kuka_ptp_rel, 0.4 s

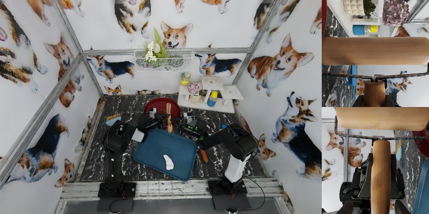R joints 27 105 33 72 -32 89, 342 -16 160, 49 87 0, 0 0 -100, 50. L joints -24 113 47 68 35 -90, 395 5 150, 49 -87 -3, 3 -2 100, 23. Camera -129 52 875, 64 0 -77, -2 -100 -2

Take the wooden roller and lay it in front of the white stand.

R: PTP_REL {A1 0.85, A2 1.46, A3 1.92, A4 -0.17, A5 0.83, A6 0.12}
R: GRIP(49.5)
L: GRIP(0.0)
